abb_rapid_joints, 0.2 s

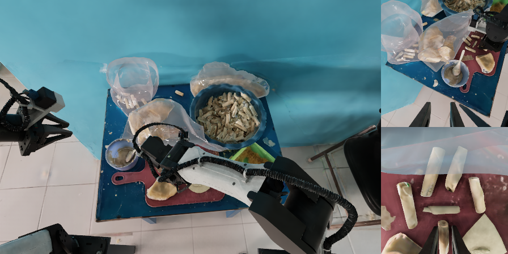R joints 59 119 81 -46 12 58, 235 18 22, 23 -2 -97, 1 -100 2, 17. L joints 23 76 72 -78 44 78, 260 296 237, 37 -59 -72, -85 -53 0, 24. Camera 29 -20 735, 46 3 -89, 6 -100 0
T_ROB_R: MoveAbsJ [59.2,118.8,80.8,-45.9,12.1,58.2], vmax, fine, tool0;
T_ROB_R: g_MoveTo 17.5;
T_ROB_L: MoveAbsJ [23.4,76.1,72.2,-78.0,43.9,78.4], vmax, fine, tool0;
T_ROB_L: g_MoveTo 23.7;

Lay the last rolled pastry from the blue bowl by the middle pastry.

T_ROB_R: MoveAbsJ [59.3,117.9,82.3,-48.1,12.2,58.4], vmax, fine, tool0;
T_ROB_R: g_MoveTo 17.9;
T_ROB_L: g_MoveTo 24.0;
